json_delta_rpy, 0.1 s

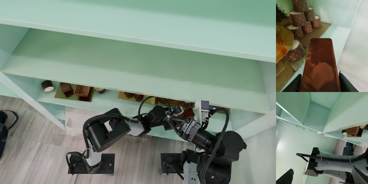R 108 -95 379, 56 83 0, 28 -19 -94, 91. L 226 -206 80, 28 -89 -36, -95 -30 1, 56. Camera -84 20 917, 48 -2 -88, 0 -100 2

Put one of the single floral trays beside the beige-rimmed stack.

{"right": {"grip": 1.00}, "left": {"position": {"x": 0.9, "y": -0.8, "z": 1.9}, "rotation": {"roll": -0.4, "pitch": -0.1, "yaw": 0.0}, "grip": 0.59}}
